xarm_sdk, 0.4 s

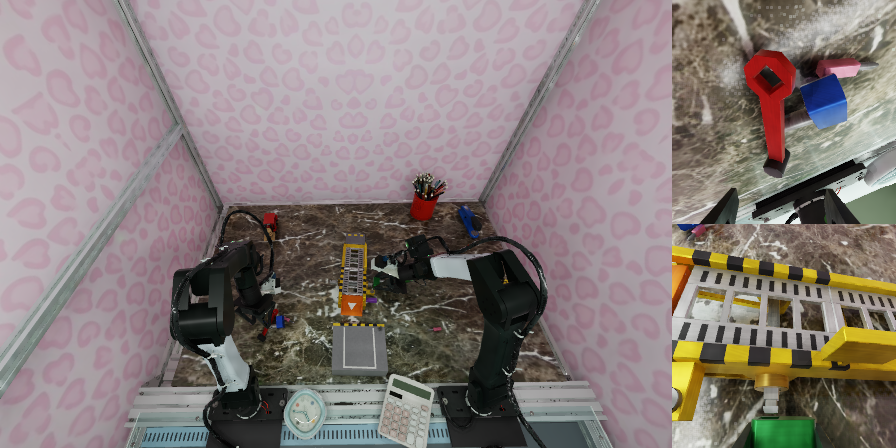R 342 -73 31, 8 77 -63, 99 -11 -1, 37. L 200 296 57, -44 -14 -89, -32 -90 30, 55. Camera -122 59 876, 65 1 -76, -1 -100 -2
right.set_servo_cartesian([341.8, -73.5, 31.4, -179.0, -50.9, 83.0])
right.set_gripper_position(349)
left.set_servo_cartesian([199.8, 296.1, 56.9, 161.1, 20.3, -26.4])
left.set_gripper_position(509)

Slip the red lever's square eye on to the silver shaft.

right.set_servo_cartesian([341.6, -73.5, 31.2, -178.8, -50.9, 82.8])
right.set_gripper_position(237)
left.set_servo_cartesian([198.3, 295.3, 51.0, 161.5, 15.6, -24.5])
left.set_gripper_position(250)
